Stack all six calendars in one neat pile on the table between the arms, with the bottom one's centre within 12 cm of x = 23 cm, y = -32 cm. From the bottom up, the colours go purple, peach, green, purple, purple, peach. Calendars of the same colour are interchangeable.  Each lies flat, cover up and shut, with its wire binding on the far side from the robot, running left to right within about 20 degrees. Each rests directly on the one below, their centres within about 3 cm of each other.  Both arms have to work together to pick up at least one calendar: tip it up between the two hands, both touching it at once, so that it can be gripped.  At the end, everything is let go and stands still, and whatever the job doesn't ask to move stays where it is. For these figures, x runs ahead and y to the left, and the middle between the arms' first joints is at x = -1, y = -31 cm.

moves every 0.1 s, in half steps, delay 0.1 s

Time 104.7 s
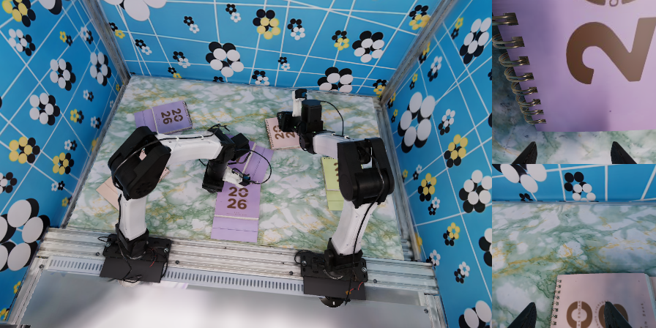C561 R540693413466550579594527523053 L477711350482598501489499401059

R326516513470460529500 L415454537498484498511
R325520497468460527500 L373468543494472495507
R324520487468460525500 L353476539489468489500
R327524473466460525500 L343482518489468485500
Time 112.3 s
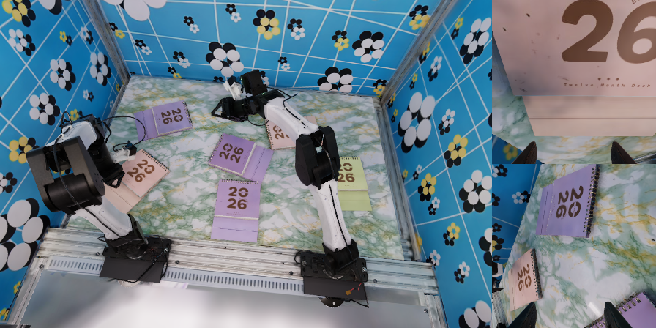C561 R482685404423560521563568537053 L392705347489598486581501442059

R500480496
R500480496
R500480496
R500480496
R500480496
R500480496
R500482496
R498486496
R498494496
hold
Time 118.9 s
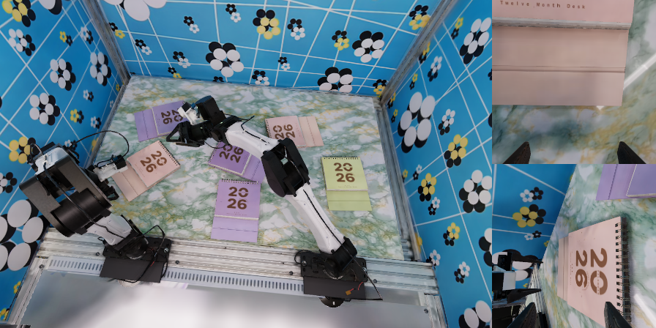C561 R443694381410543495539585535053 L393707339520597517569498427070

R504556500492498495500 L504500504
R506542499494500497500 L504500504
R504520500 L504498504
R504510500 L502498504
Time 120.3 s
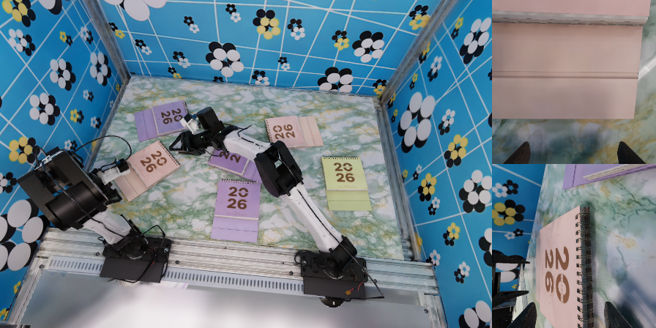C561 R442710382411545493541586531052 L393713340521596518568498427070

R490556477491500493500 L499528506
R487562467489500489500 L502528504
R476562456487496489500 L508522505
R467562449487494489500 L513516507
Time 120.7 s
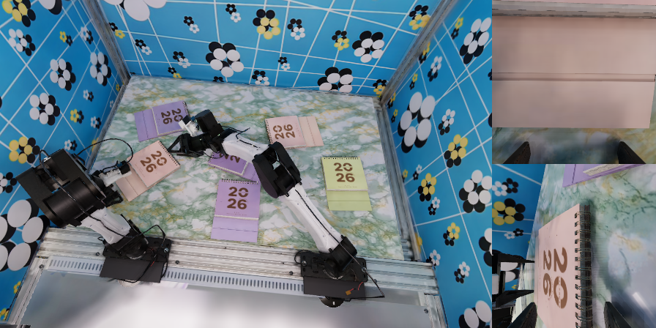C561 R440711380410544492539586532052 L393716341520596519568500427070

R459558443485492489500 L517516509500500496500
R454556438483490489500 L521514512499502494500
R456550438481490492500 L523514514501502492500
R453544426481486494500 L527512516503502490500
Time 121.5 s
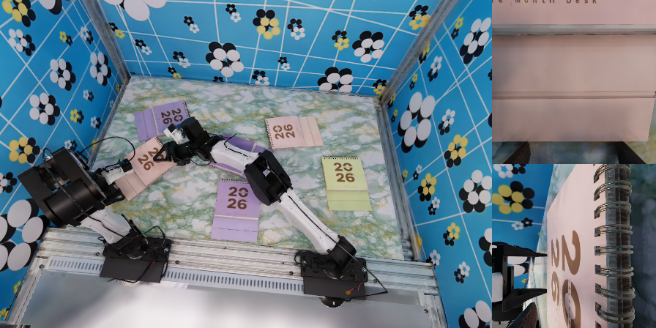C561 R428710370409539484534590528052 L394716343520596521568501426070

R487410469478512524500 L523512506501500490500
R484408473485532517500 L520512504499500490500
R483398489499556510500 L518512504499500492500
R479388512509576509500 L516514503497500494500
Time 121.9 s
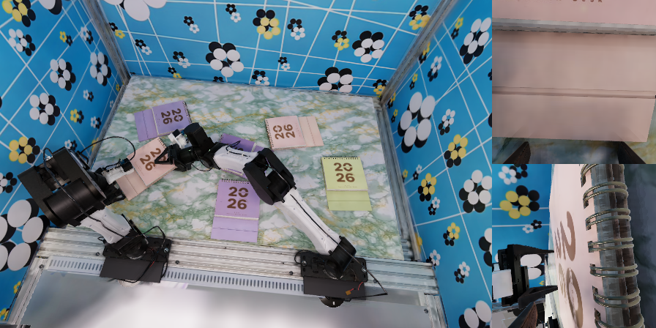C561 R430710367407535488534593511052 L395716343521595521568501426070

R478378526517590507500 L519512506497500494500
R479372536523598506500 L521512508
R479374530529598506500 L523512510499500494500
R484380519530596501500 L523512510499500494500
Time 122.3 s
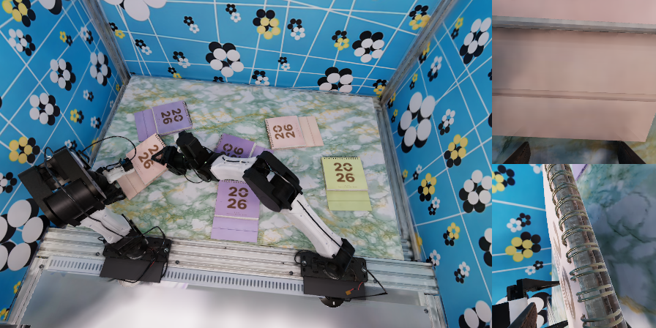C561 R428703368413541527543591500052 L395716344521596521567501426070

R496406518524566502460 L521512510499498494500
R508422525516536505460 L521512508499498494500
R513426535511518509466 L517498507
R506438520503510512480 L520486504499500490500
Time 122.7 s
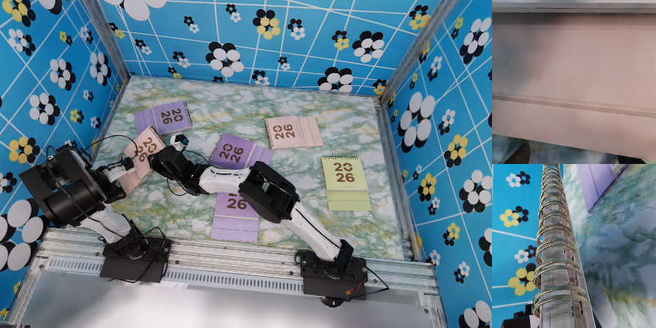C561 R426697368425539554546589499018 L395716345519596521567503426070

R498442502505504506486 L505464492497498494500
R496434500505504506486 L490442481494496499500
R496408500492504521486 L480422474
R496382500481504534490 L469416467
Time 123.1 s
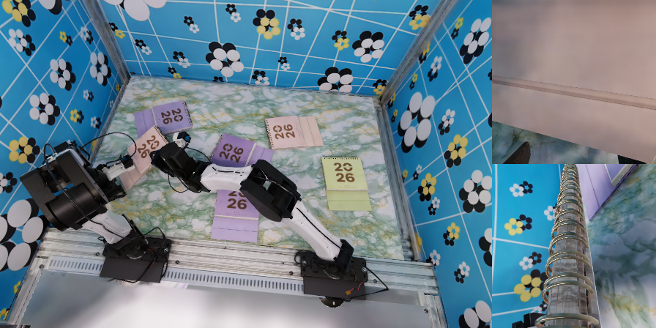C561 R427696369426539554545589496015 L395711344520596521568502427070

R521386490483498534490 L474426460494502497500
R549386486491492531490 L482436457492504495500
R590396470496484528490 L497458466492506495500
R614402472500480528490 L506476475492506495500
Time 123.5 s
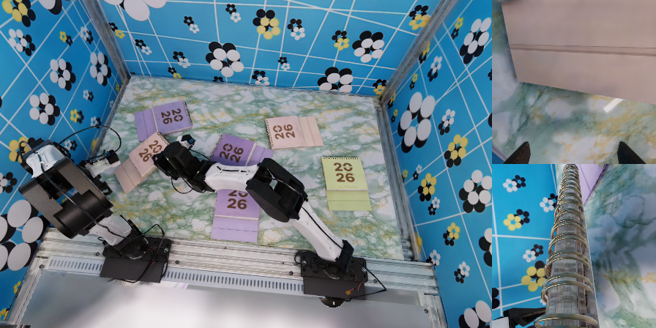C561 R432695364423543547542590485015 L389700341518596522570503428070

R626404471503476532490 L509490485494506497500
R624400467507472534490 L505494490496504498500
R619398460509468535490 L499494494
R616402452511466533490 L498492496
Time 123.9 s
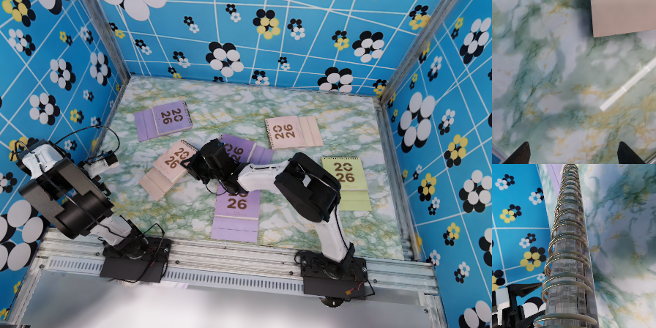C561 R457695359419546536541589479015 L390699339521596520568501427070

R604406453513466531490 L498494496
R595416456515466529490 L498494496
R567424466516470527490 L498494496
R550432470518474523490 L498494496
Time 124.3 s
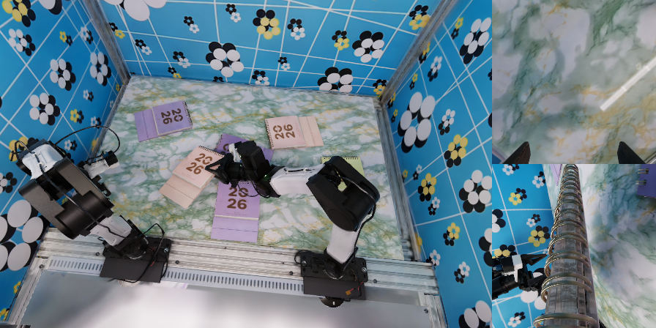C561 R477691352412541525536591479015 L390699339521596520568501426070

R520438480518480519490 L498494496
R503440488519486516490 L498494496
R494444495519490516490 L498494498
R494448501517494515490 L498498498
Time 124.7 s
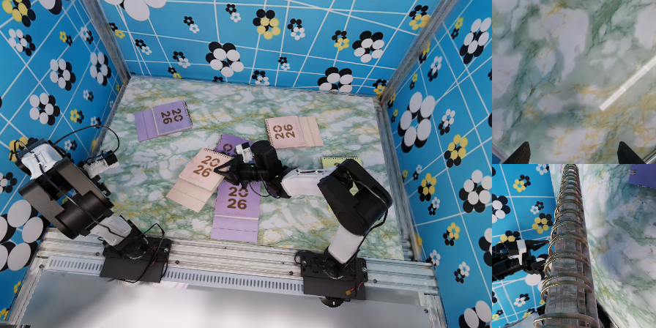C561 R483689350409537518534592481015 L390698339521596520568500426070

R494448503517494513490 L498498498
R496450504517496513490
R496450504517496513490
R494450505517498513490
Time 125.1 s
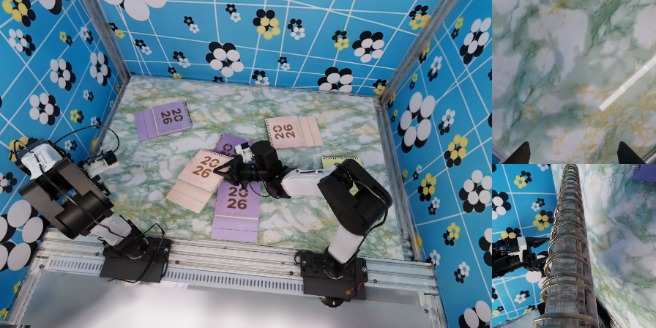C561 R483689349409537517534592482015 L390698339521596520568500426070

R494450505517498513490
R497450506517498513490
R497450506517498513490
R497450506517498513490
R497450506517498513490
R497450506517498513490
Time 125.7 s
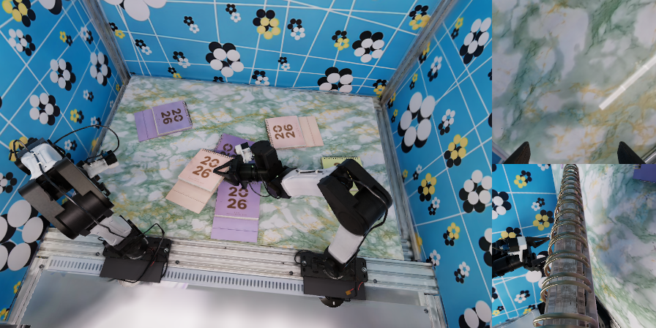C561 R483689349408537517534592482015 L390698339521596519568500426070

R494450505517498513490
R494450505517498513490
R497452506517498513490
R497450506517498513490
R497452506517498513490
R497452506517498513490
R497452506517498511490
R496452504515498511490
R496452504515498511490
R497452506515498511490
R497452506515498511490
R508460503516490505490
R520470498516482499490
R547488486513468493490
R568500478511456489490
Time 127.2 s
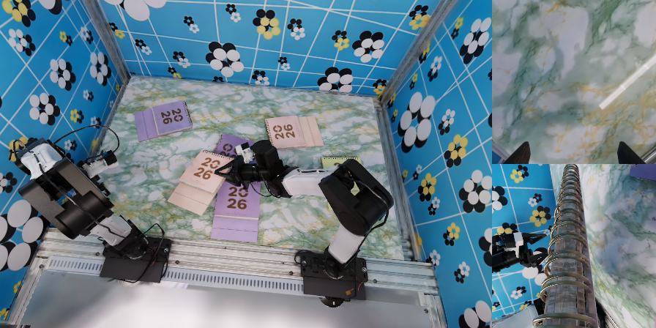C561 R485690348409539513537592484015 L390698339521596519568500426070

R587512460508444499490
R597520439503436510490
R592524428498440526490
R584530424493448539490
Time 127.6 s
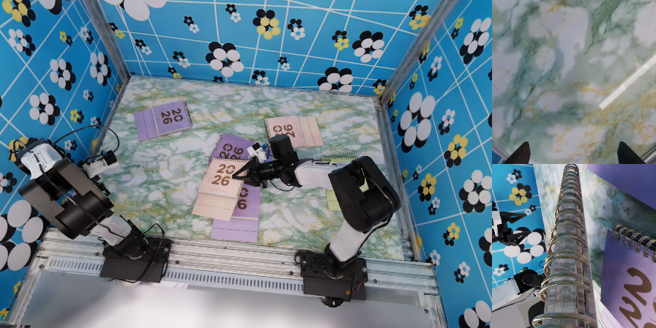C561 R500696346410543496543590492015 L390698339521596519568500426070

R545534438493460537490
R514534453495468531490
R495522466500478522490
R494520476497486514490
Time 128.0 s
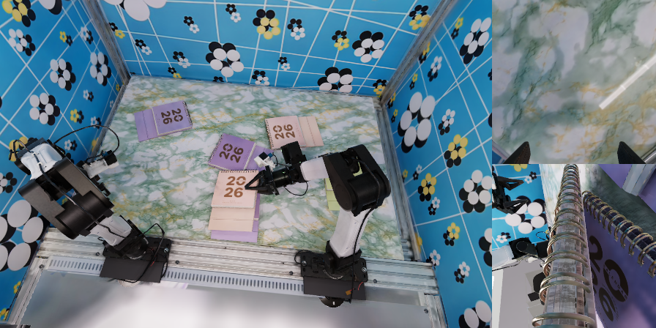C561 R508704341407532480533594496015 L390698339521596519568500426070

R492508483496492502516
R493502485495494492516
R493500487494496474530
R497496492493498460517
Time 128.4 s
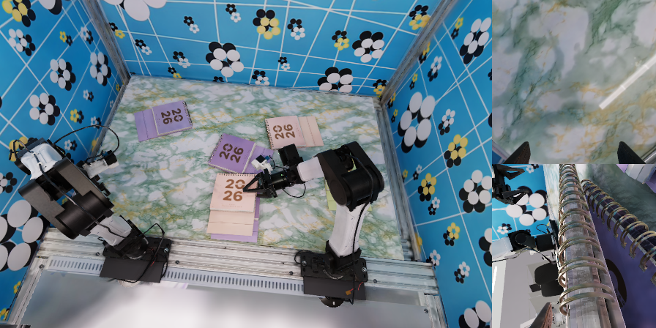C561 R507706339408530476532595497033 L390698339521596519568500426070

R508500495494500452508
R521508492496500448500
R539516485494500448500
R552520479492500449500
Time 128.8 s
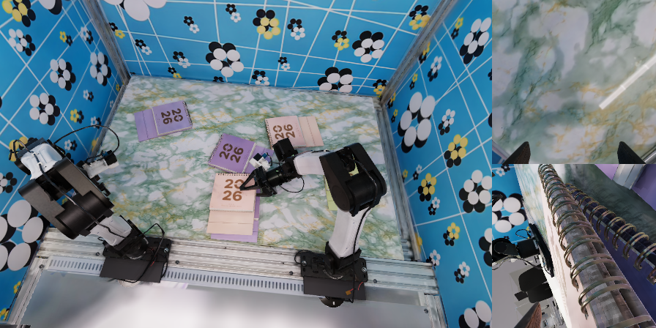C561 R507706340416548476551586496045 L390698339521596519568500426070

R564510476493498462500
R572500478494498476500
R586476474495498486500
R594456474495498490500
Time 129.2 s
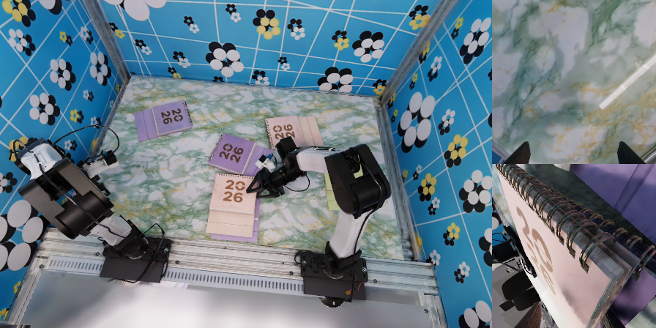C561 R514708339424560475563577495045 L390698339521596519568500426070

R599444483493510485513
R598440494488522477512
R611444508483538467507
R626448517478550460500
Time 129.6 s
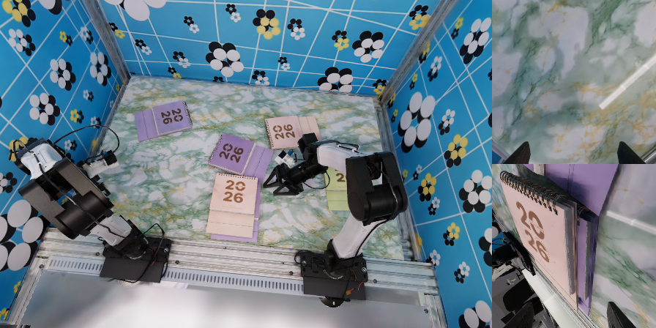C561 R529701341426565483567573488057 L390698339521596519568500426070

R636458522474558454500
R640466520470564452500
R640476518470564452500
R640482516468566453500
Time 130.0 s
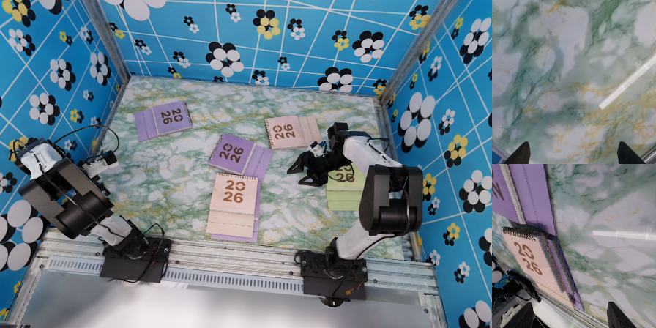C561 R550695349438579501573558463057 L390698339521596519568500426070

R640488518470568452500
R640492520470570452500
R642502520470570452500
R644512520470572452500
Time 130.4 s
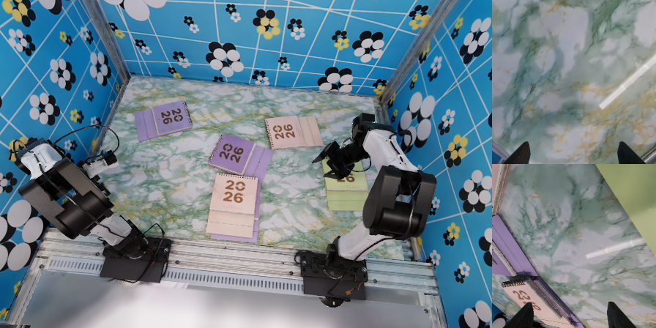C561 R571693357459591512565538434057 L390698339521596519568500426070

R646526519470572454500
R646532521470574454500
R649536525474574452500
R651538531476574450500
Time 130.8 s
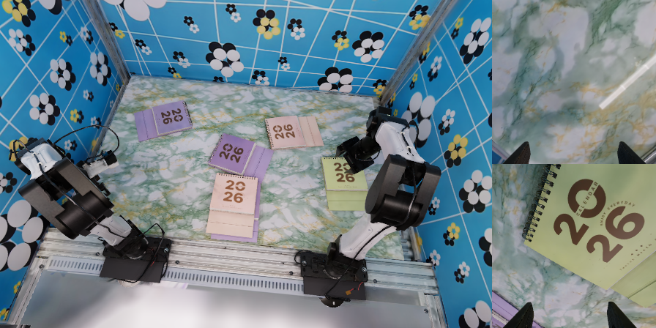C561 R592697363483598511544518412057 L390698339521596519568500426070

R643538526480570452500
R634536523480566456500
R607532511483554463500
R587526507485542469500
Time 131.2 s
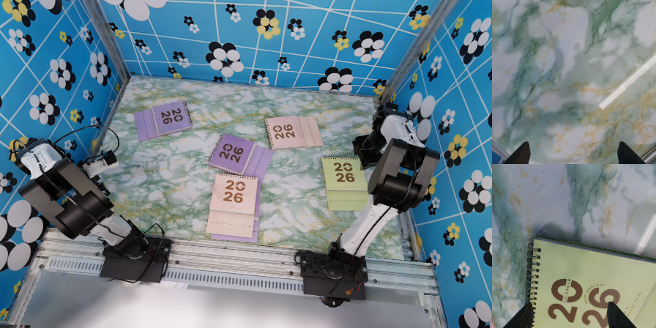C561 R611704371506600505515504401057 L390698339521596519568500426070

R556514493488528477500
R535504489491518485500
R521498484493510489500
R517496486493508493500
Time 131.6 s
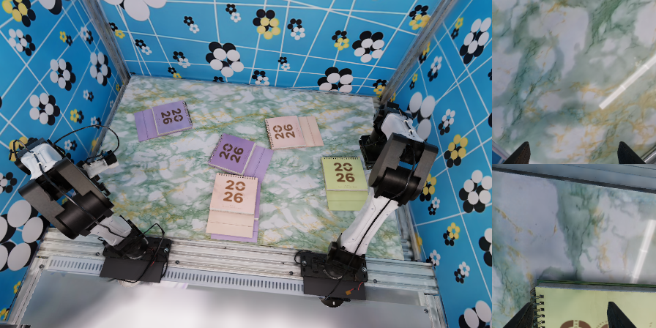C561 R618707372515599501503500400057 L390698339521596519568500426070

R515498485492506495500
R513498483492504495500
R513498483492504495500
R513498483492504495500
R513498483492504495500
R513498483492504495500
R513498483492504495500
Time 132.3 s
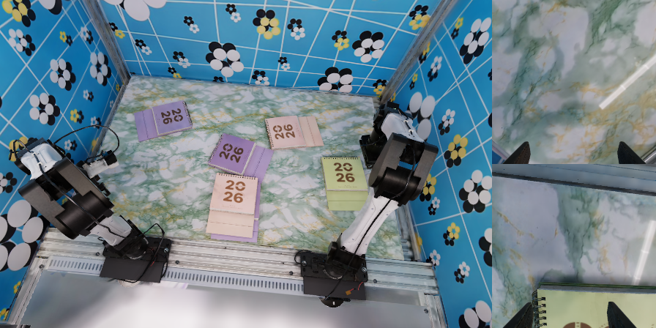C561 R619707373516599501502501400057 L390698339521596519568500426070

R511498485492504497500
R507498489494502499500
R501500492
R497504492
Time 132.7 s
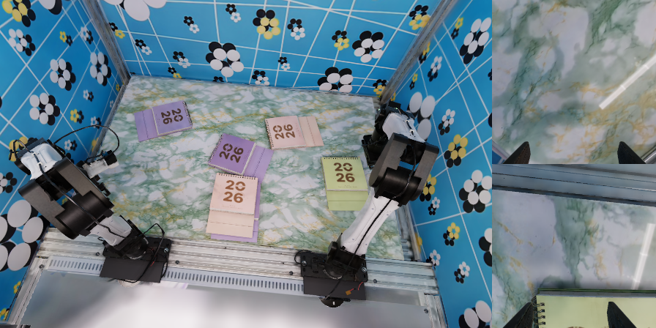C561 R620706372519598500501500400057 L390698339521596519568500426070

R497504492
R497504492
R497504492
R497504492
R497504492
R497504492
R497504492
R497504494
R498502496
hold
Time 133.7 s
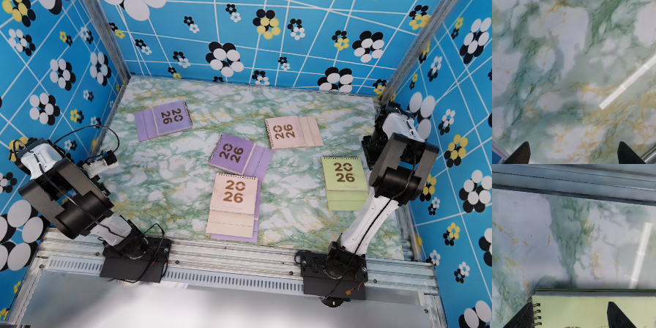C561 R620706371518598498501498400057 L390698339521596519568500426070

hold
hold
hold
R519522506 L524496504498500496483
R537542511 L551494508493498491483
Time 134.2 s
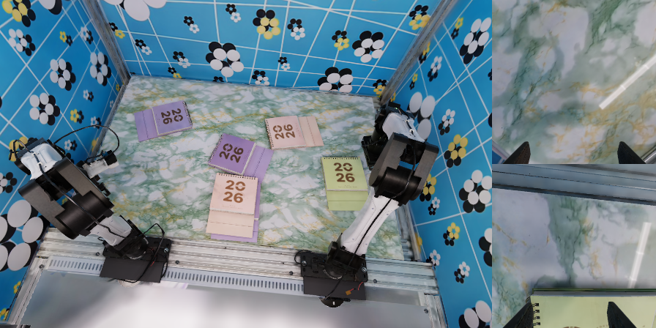C561 R620707371518598498501498400057 L390698339521596519568500426066

R533552511 L596490516489496485490
R523550510 L630490517484492477500
R507534513506494497500 L660492516479488470500
R499530510506494497500 L674496515475482464500
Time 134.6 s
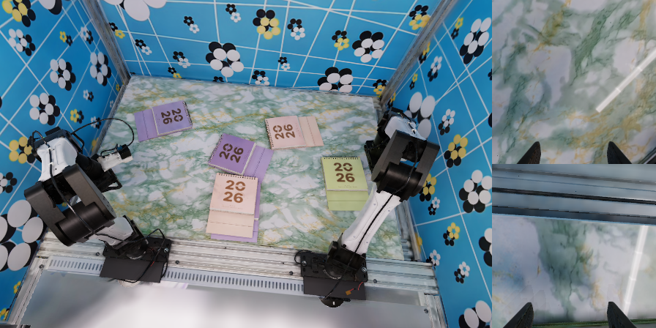C561 R625714371517598495498496400057 L404695343525596515564496423054

R488528505502494498500 L680498517471478462500
R482526502 L680498519471474462500
R470520503 L679498523469472465500
R460516501500496502500 L675502531471470464500
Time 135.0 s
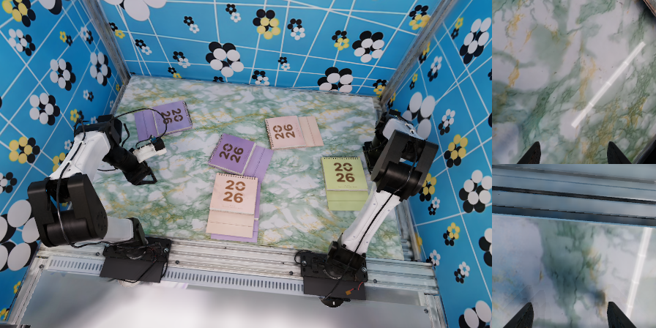C561 R624716372518598497499497400057 L432694346539592504561478424054

R445512509500474502500 L674502541473470464500
R433508518502454504500 L675496553477472466500
R416506523503442506500 L680492561479474466500
R402506527501436508500 L684492562481476464500
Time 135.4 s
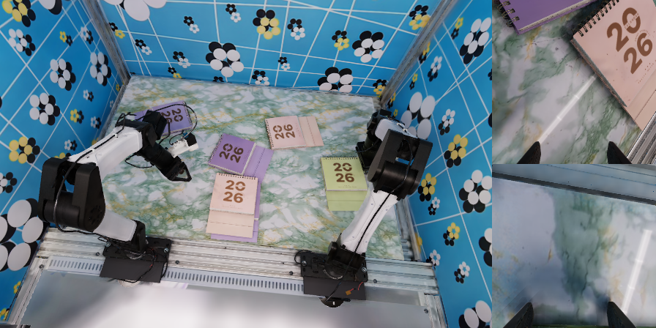C561 R620717373521598498509496400057 L460695349551586493560458432054

R391506521501436508500 L684496560481478464500
R387506514499438510500 L686496558479478462500
R388506504499440510500 L688498560481480462500
R390506500497440510500 L690496558481482462500
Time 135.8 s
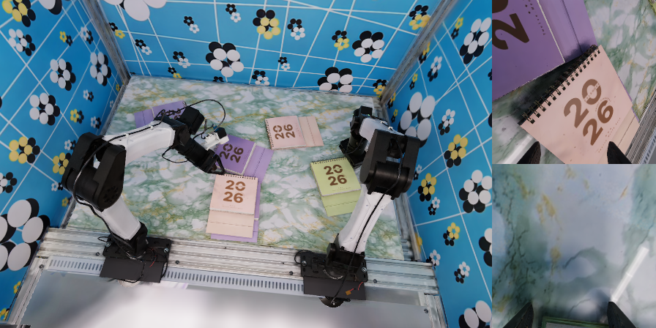C561 R607717378522597504537496407057 L487696354563577486558442442054

R389506494497440512500 L692496558483484461500
R387508490497440512500 L692496556483486461500
R398508485497450512500 L692498556482486459500
R406508482499460514500 L691502552480488460500
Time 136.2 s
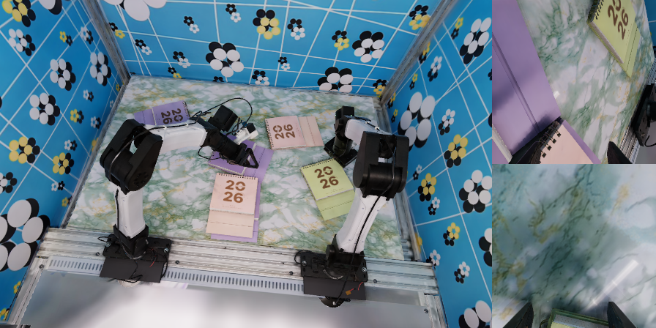C561 R594717378521597508560494420058 L515699360574565483552429452054

R432508482499474514500 L675502547483490461500
R450506482499484514500 L660500542485490465500
R467496487499490512500 L626496535487492471500
R473484490501492510500 L599494530492494475500
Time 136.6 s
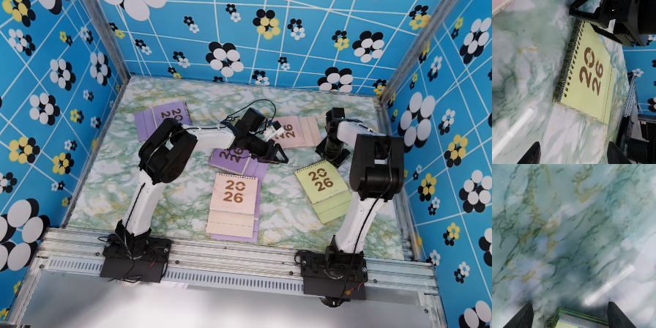C561 R587717378520598511568494427058 L541702366583553480543418462053

R482466498501492510500 L560494521496496480500
R490448505501494510500 L533498513499496486500
R497430512501494510500 L519500508501498490500
R504420518505494508500 L515502507503500492500
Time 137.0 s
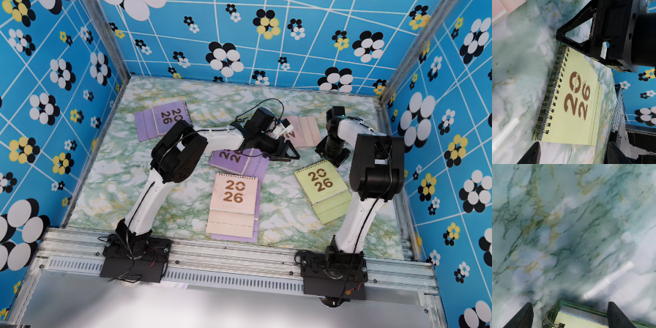C561 R586715377517598509569494428058 L549701369586547481539414467053

R517436485501478508512 L514506505503502492500
R528454449495460508512 L512506505503502492500
R534466411491438511507 L514506505503502492500
R535474393489422513500 L513506507505500494500
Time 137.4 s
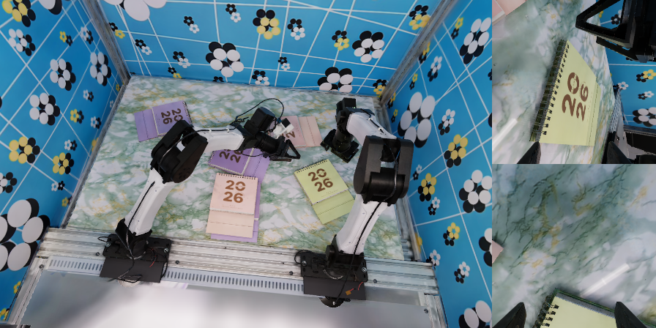C561 R591707376514598510575495434069 L549701369587546481539414467053

R524480387493408515500 L513508507505500494500
R515482390497402514500 L513508507505500494500
R503488393503398516500 L513508507505500494500
R495490398509396515500 L513508507505500494500
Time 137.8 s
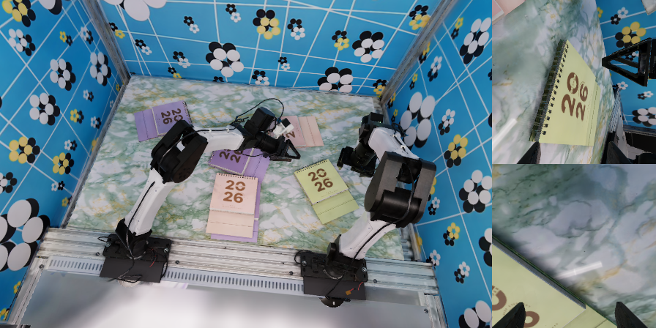C561 R600705357507600506593496465070 L549700368587546481538414468053

R485496401513396515500 L513508507505500494500
R478500406517396515500 L510508505503500494500
R468504410521396512500 L508504503
R461508415525396512500 L506500501
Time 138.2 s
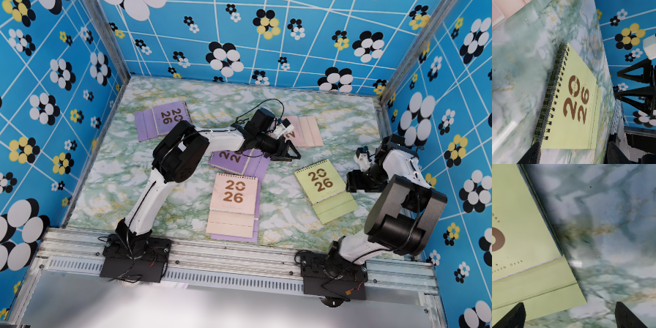C561 R602704339498600509600501507070 L550702369587545481537413467053

R455510426527402510500 L504498502
R452510438529410510500
R456508458527426508500
R459508471525438508500
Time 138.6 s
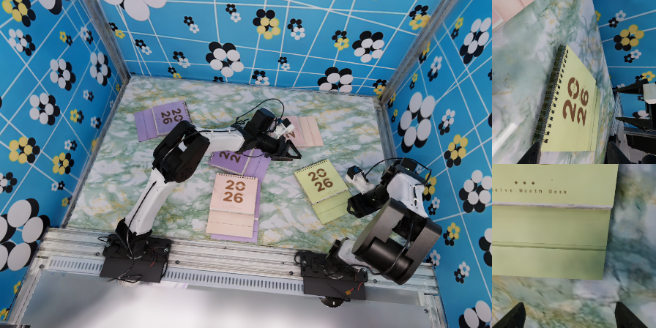C561 R600706325491599514589502546070 L551702369588544482536413466053

R465504487519458508500
R470502497515472509500
R474498502511482509500
R476498502511488509500
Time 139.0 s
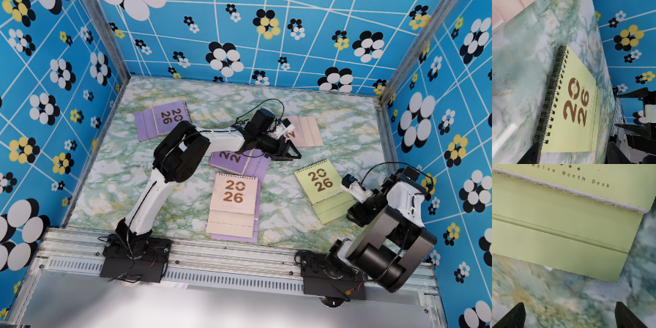C561 R598707322488598517579499562070 L551702370588544482536413466053

R476500502509492509500
R476500502509494509500
R476500502507496507500
R476500500507496507500
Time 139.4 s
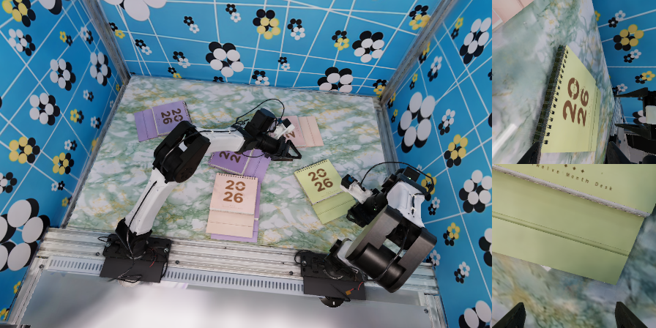C561 R598707322487598518577499564070 L551702369588543482536413466053

R478500500507496509500
R478500500507498507500
R478500500507498509500
R476500500507496509500
R478500500507498507500
R476500500507496509500
R478500500507496509500
R478500500507498509500
R476500500507496509500
R476500500507496509500
R476500500507496509500
R476500500507496509500
R476500500507496509500
R480500502507498507500
R486498501505498506500
R492498501
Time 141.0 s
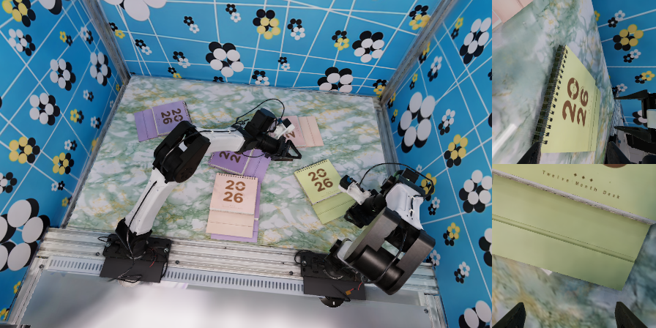C561 R596707322484597520577499564070 L551702369588543482536413466053

R496500500
hold
hold
hold
R489494515500502500488 L479492512504496504500
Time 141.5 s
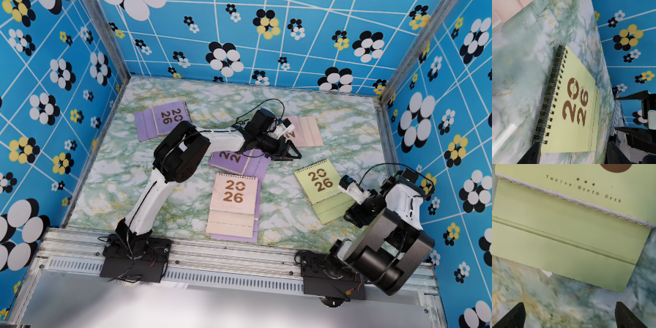C561 R595707322483596520576500565070 L551702369588543482536413466053

R480488530500504500488 L458486526508492505500
R465480557498510498493 L422472549515484511500
R457472582498518496500 L387458568521474514500
R451470611497528494500 L359434592530466518500
